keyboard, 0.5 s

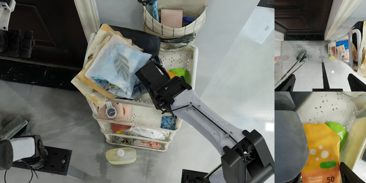R 109 963 330, 20 89 41, 90 -33 28, 68. L -329 768 404, 6 89 45, 99 1 -15, 94. Camera 1299, 0 95 32, 100 0 0

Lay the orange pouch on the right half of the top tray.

R> a2 r4 s2 z6
